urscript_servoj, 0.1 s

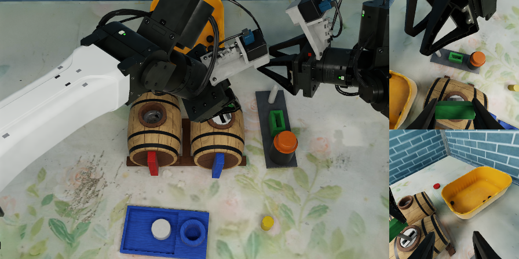R joints 7 103 65 3 -53 -15, 438 -123 173, 40 84 -35, 83 -50 -23, 47. L joints -37 112 96 -39 20 28, 363 -49 176, 21 -61 -76, -95 -32 -1, 44. Camera 11 4 730, 46 0 -89, 0 -100 0
servoj([0.1144, 1.8044, 1.1354, 0.0600, -0.9217, -0.2623]) # right
rq_move(123) # right
servoj([-0.6502, 1.9532, 1.6792, -0.6851, 0.3567, 0.4822]) # left
rq_move(134) # left

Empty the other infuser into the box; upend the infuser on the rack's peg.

rq_move(122) # right
servoj([-0.6504, 1.9673, 1.7451, -0.7744, 0.3507, 0.4841]) # left
rq_move(255) # left
